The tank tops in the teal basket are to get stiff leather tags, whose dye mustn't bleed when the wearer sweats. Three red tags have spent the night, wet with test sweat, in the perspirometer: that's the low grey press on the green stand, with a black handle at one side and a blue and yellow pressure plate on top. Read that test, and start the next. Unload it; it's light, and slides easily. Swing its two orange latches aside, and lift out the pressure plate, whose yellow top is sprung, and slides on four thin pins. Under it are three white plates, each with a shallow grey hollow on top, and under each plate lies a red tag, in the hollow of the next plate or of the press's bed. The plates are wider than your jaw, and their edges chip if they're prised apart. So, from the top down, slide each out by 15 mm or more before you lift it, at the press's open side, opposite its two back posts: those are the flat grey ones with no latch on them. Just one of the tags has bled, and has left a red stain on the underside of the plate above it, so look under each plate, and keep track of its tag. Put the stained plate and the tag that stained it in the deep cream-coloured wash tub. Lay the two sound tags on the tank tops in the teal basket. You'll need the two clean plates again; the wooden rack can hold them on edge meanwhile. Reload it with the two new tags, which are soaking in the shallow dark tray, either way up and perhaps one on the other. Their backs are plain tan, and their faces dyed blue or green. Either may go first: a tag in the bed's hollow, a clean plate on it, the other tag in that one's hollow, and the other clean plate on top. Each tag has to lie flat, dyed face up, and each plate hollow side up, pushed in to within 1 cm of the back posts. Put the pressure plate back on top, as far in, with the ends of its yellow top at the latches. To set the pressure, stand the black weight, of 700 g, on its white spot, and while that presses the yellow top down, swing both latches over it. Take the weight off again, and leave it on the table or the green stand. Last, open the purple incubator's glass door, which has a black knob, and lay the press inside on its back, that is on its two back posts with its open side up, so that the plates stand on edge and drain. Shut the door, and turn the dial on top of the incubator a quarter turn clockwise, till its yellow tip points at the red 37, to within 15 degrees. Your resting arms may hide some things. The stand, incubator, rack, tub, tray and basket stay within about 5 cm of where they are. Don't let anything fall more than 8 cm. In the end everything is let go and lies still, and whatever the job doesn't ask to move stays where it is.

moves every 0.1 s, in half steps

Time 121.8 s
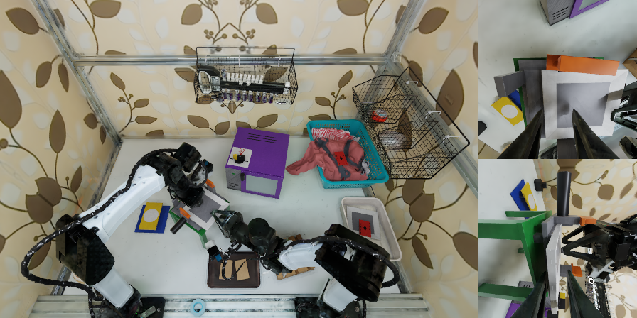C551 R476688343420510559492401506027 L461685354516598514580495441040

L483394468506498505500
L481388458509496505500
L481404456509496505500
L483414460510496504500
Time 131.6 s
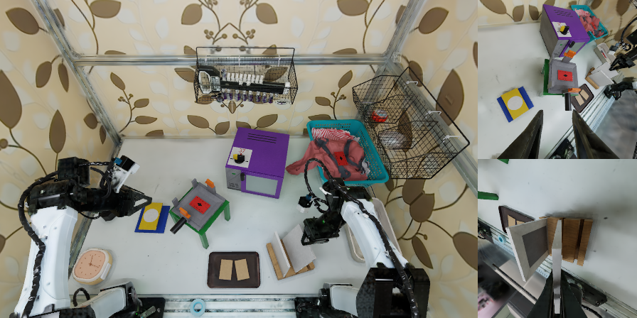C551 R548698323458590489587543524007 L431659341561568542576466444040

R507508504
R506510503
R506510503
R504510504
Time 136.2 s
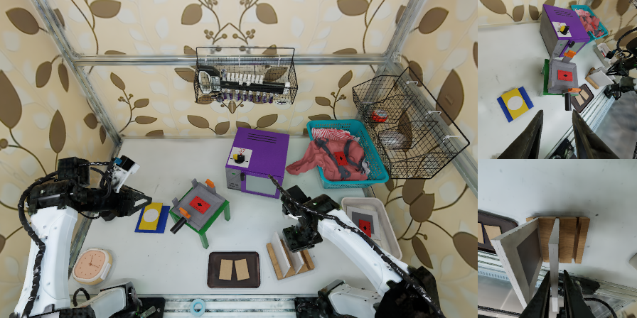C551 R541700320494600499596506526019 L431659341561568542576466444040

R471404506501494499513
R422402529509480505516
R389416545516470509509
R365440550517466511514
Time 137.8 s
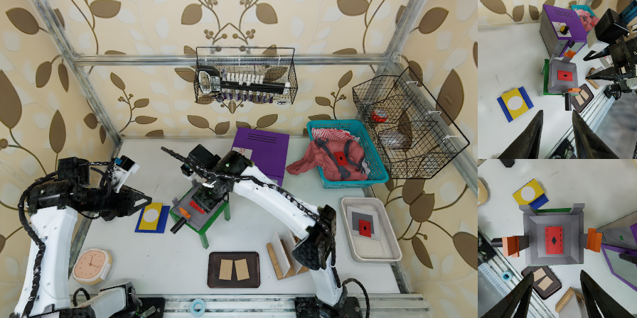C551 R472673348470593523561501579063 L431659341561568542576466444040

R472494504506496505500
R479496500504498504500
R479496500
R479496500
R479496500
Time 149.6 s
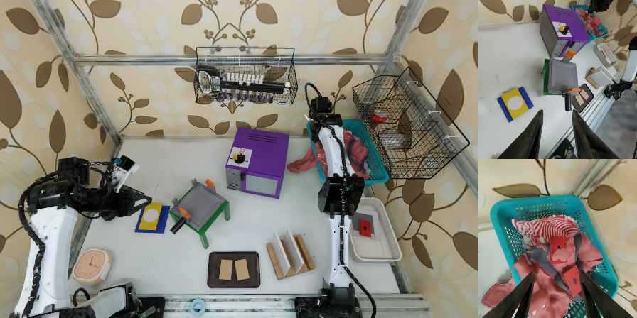C551 R588684425550574545586463466062 L431659341561568542576466445040

R374476380454444518505
R382480371455442516505
R387496372461442513505
R385510373462440512500
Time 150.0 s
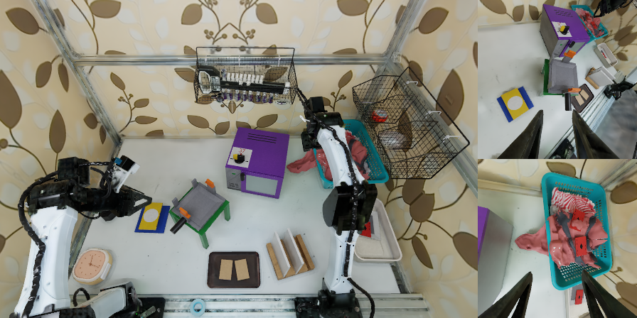C551 R571676405532585542594467496068 L431659341561568542576466445040

R383522374466438510500
R381520378469436510500
R383526379475436510500
R384530381479436508500
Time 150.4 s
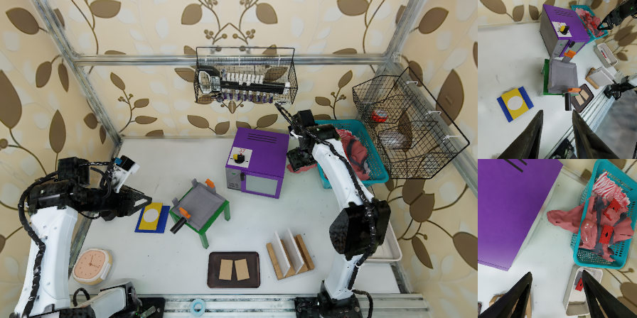C551 R555676387517590539593472524068 L431659341561568542576466445040

R386542379479438508506
R384546383480438507506
R386552388480438507505
R387558386480440507500
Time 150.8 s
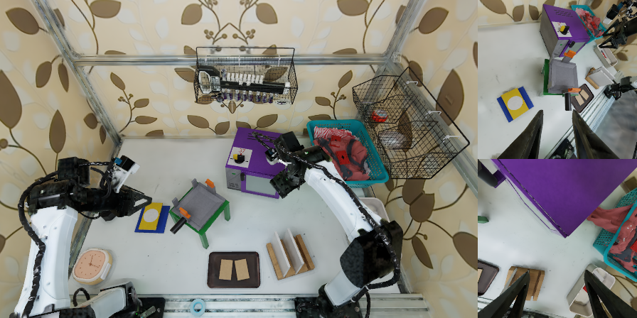C551 R536681364500594534580479557075 L431659341561568542576466445040

R392564384480440507500
R392564384482442505500
R392566384482442505500
R390566386482440505500
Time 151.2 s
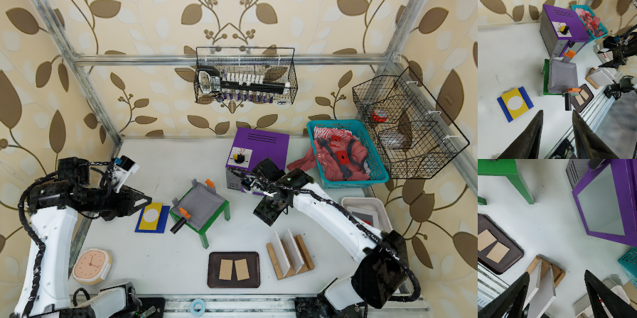C551 R519689344489596525559487580076 L431659341561568542576466445040

R390568386483440506500
R392568384483440506500
R394564384485442508500
R397562384486444509500
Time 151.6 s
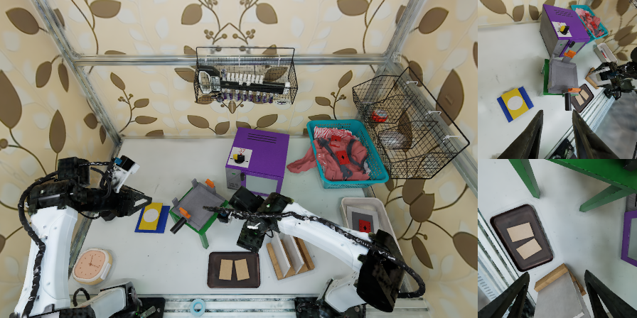C551 R502697326479597514532493594076 L431659341561568542576466445040

R416558396486450506500
R434558407487458502500
R460554434489470498500
R478550450490478493500
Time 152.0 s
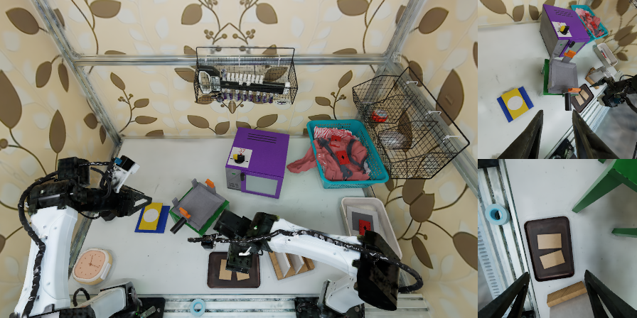C551 R492702313472596506513497599076 L431659341561568542576466445040

R492540471490486491500
R498536482493490490500
R502532486493492490500
R502530486493492490500
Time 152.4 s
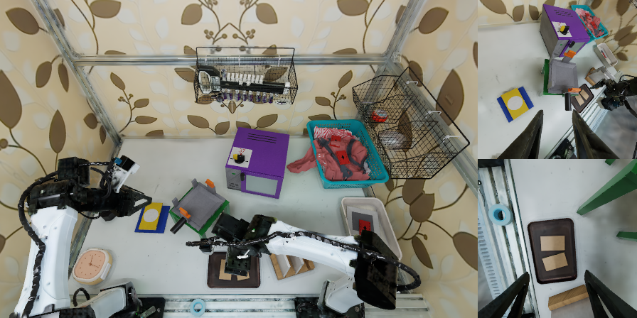C551 R491703312472596505511498599076 L431659341561568542576466445040

R502530486493492490500
R505530486493492490500
R504526487494494492500
R504518490495496493500
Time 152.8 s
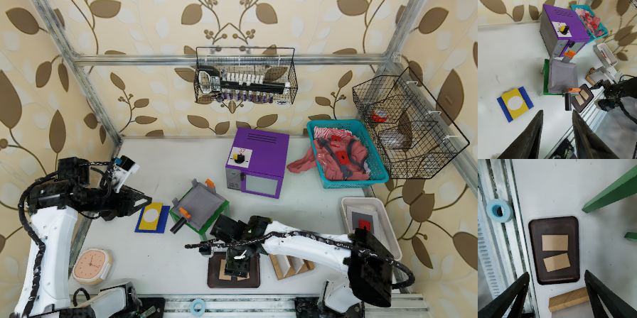C551 R491706310474597502509500600076 L431659341561568542576466445040

R503508494
R503504497
hold
hold
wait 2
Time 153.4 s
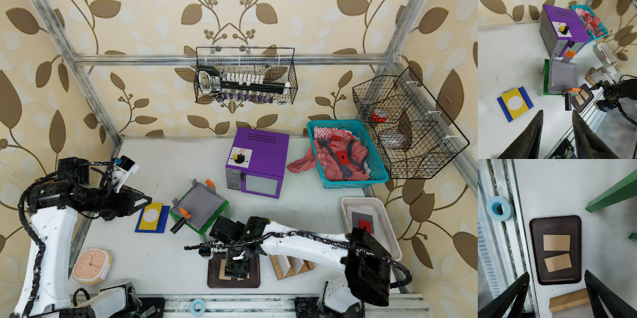C551 R491706310476597501508501600076 L431659341561568542576466445040

hold
hold
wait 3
R486510506502502504500
R472520510503502508500
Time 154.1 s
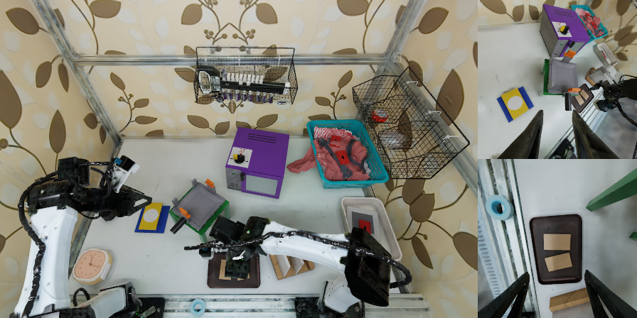C551 R491707310476597501508501600076 L431659341561568542576466445040

R451554512505504510500
R435582511505506510500
R448592509505506507500
R464582510505506507500
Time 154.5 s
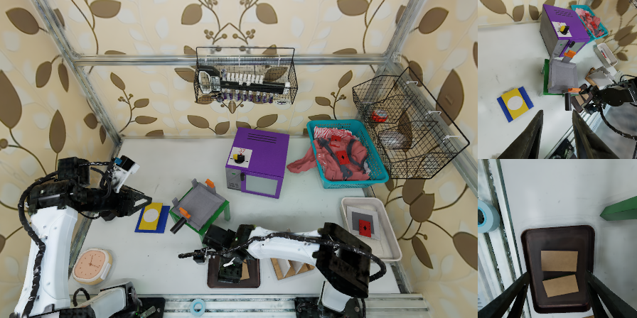C551 R486720309477597500507502600076 L431659341561568542576466445040

R485554511504506504500
R492536509503504503500
R495518509503504503500
R496512507
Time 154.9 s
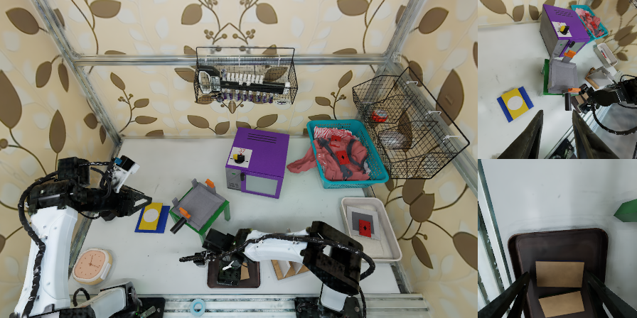C551 R485726309477597500508502600076 L431659341561568542576466445040

R499506507
R499506507
R500506506
R500506506
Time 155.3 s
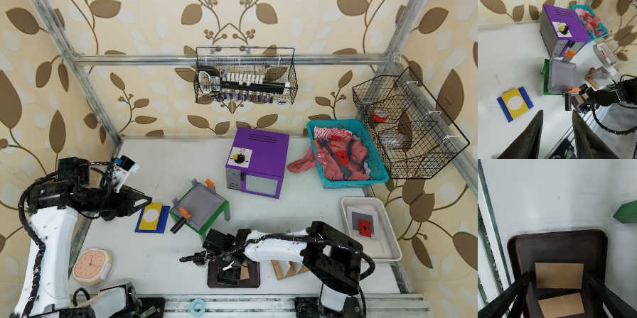C551 R484726309476597500508502600076 L431659341561568542576466445040

R500504506
R500504506
R502504504
R503504503
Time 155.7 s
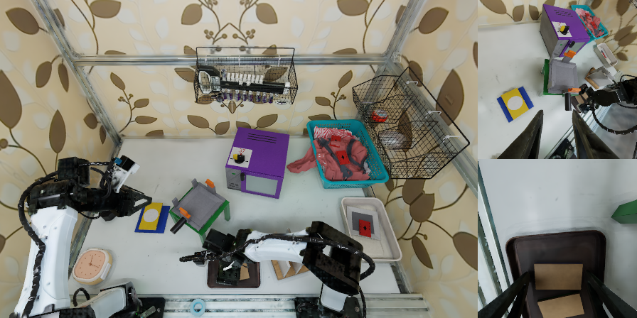C551 R484726310475597501509501600076 L431659341561568542576466445040

R503504503
R503504500
R503504500
hold
R503502500
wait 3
R503502500501500499495 L513490495511508497500
R503502500501500499495 L525480490521516495500
R503502500501500499476 L551462474545534490509
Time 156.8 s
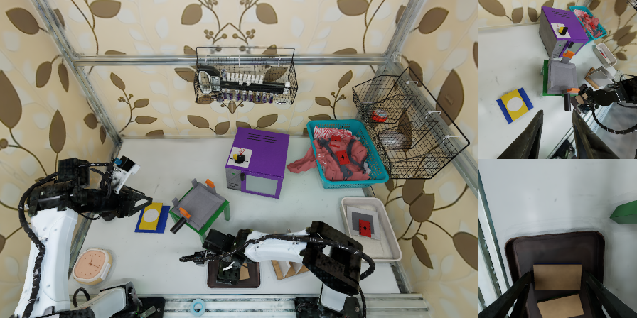C551 R484726310475597502509501600067 L432658341562566542574467441042

R504504498500500497479 L576444458564550486509
R506504500500500497488 L591434445576562483511
R506504500500500497488 L594428442583566481507
R513490495498500493488 L591428442581568479510
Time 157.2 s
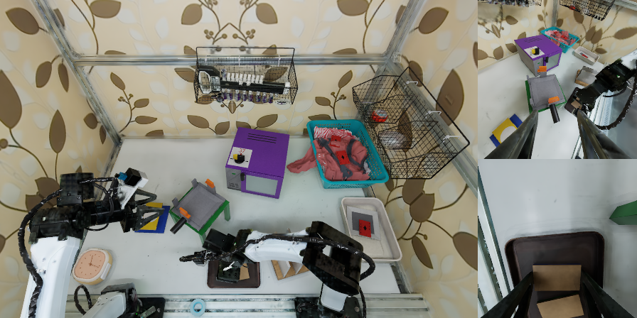C551 R484726310474597502509501600063 L445651331578546541552487416056

R521478492495500490490 L588430442581568479507
R524440492497498489490 L582430440581568479509
R521400492498496490490 L579430437583568481506
R496362504515480514490 L574432437581566479500
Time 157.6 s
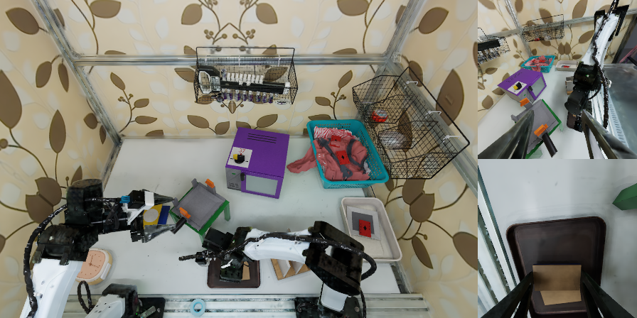C551 R488722310482598501509501600063 L458643321594526524520518404067

R467336518533464538490 L572434439581564479500
R461340522551448554490 L571446449571552481500
R458352522562436562490 L570456459561544480500
R465370514569432563490 L554478476539524487500
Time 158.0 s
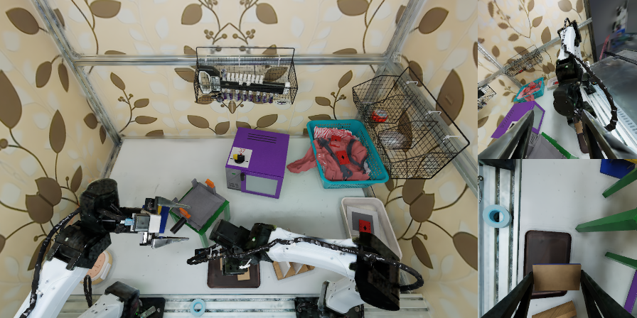C551 R485703312459590515490480597063 L470637311599514499493546411067

R468376511572432563490 L538494497518508492500
R464368510575432566490 L520500508507498498500
R462358509578434569490 L509504511501496501500
R463352504578434572490 L505502510
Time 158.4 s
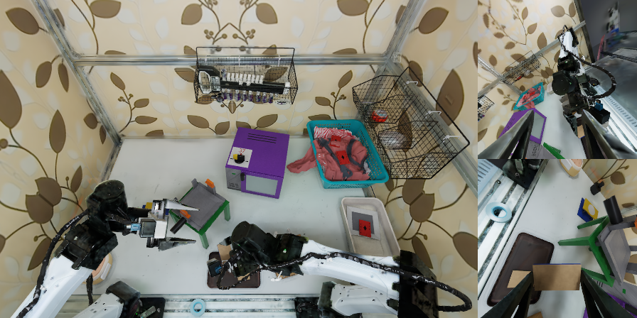C551 R486692313433570524471446579063 L473637310599512496490549414067

R466348499580432573490 L502502507
R469346493582432573490 L502500504
R472344486587432574490 L502500504
R481342477590432574490 L502500504
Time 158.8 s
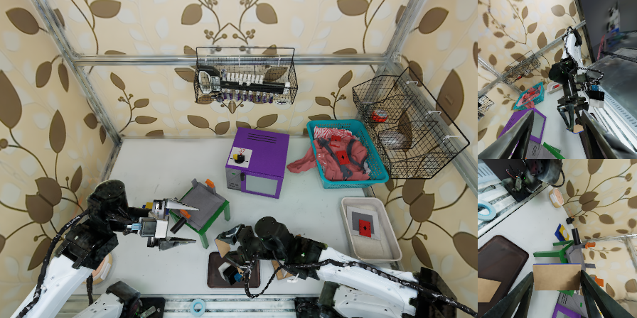C551 R484681315412542521472417549063 L473637310599512496491549413067

R487340472591432575490 L500500506
R496336466595434574490 L500500506
R504338460598434574490
R511344456601438568490
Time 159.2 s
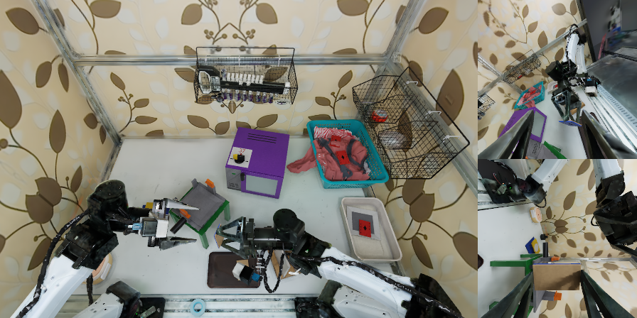C551 R483667315401510506490401511063 L473637311599513497491549413067

R518354454601442565490
R521362454602446561490
R525368455602452558490
R522380461590460550490
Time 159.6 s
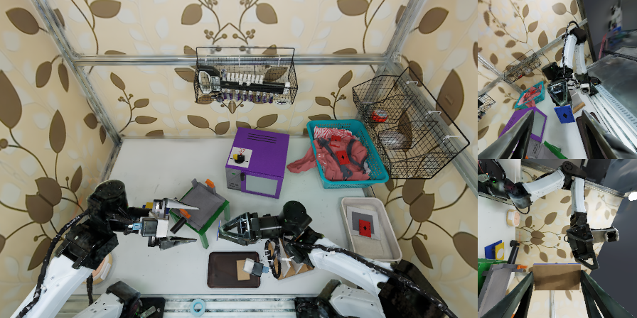C551 R484656314402490484514404476063 L473637311599513498492549413067

R521386468581468545490
R517408475564478534490
R515428481548486525490
R512444484532492518490
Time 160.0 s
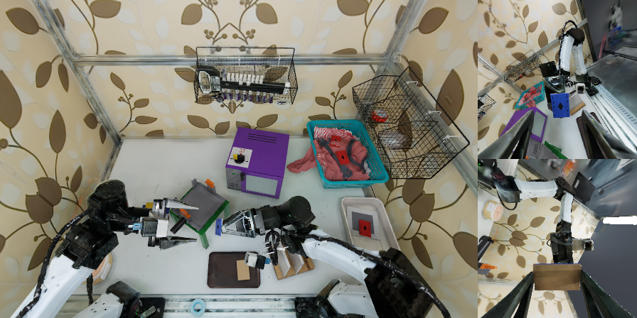C551 R485649313406483471528414458063 L474637311599513498492550414067

R509454490523496513490
R507458493517498511490
R508460494516498509490
R508460494516498509490
R508460494516498509490
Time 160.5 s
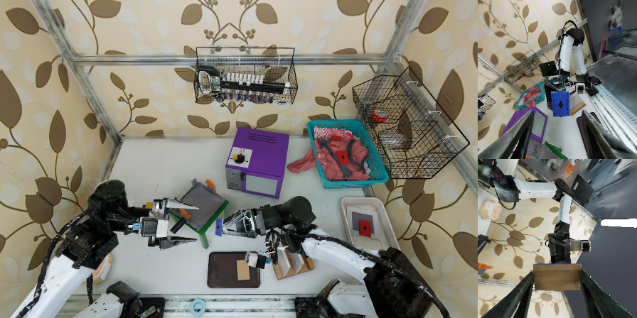C551 R485648313406483470529415457063 L474637311599513498492550414067

R507460493516498509490
R505460494516498509490
R505466494513500509490
R507476493510500507490
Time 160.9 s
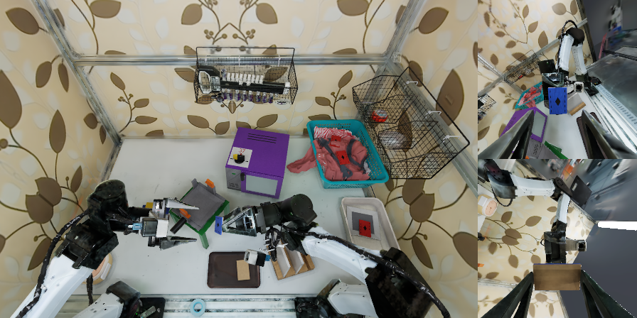C551 R485645313407482469532418453063 L474637311599513498492550414067

R505486494507500504490
R504490496
R501494499
hold
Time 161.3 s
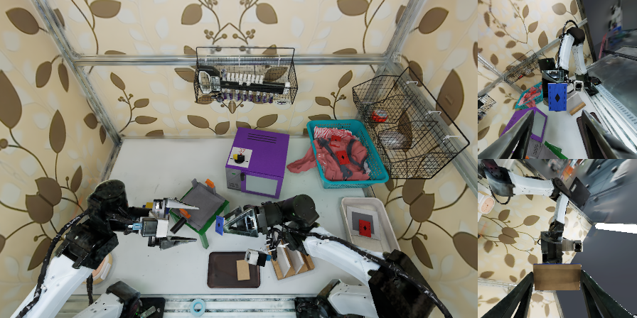C551 R486643312407481468533420451063 L474637311599513498492550414067

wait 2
L516498509504496496500
L532496518507494493500
L555508523505492491500
L569516528502490491500
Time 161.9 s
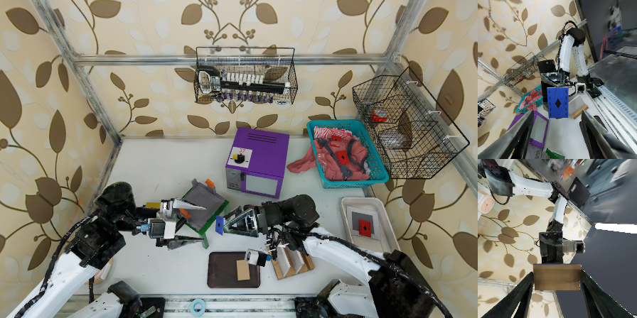C551 R486643312407481468533420451063 L479639311599511496491552415067

L560520523498492496500
L545516516497494497500
L520506510499494499500
L504502504499496499500
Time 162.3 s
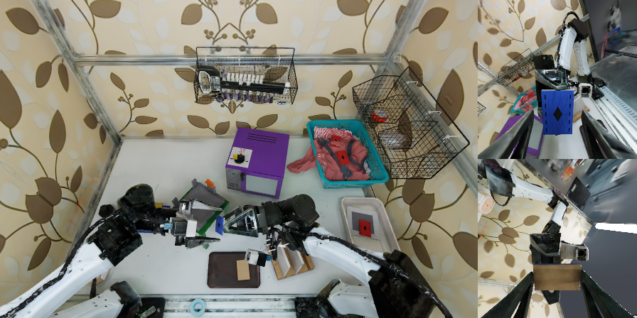C551 R486643312407481468533419451063 L487643313599512496491550414067

hold
hold
hold
hold
hold
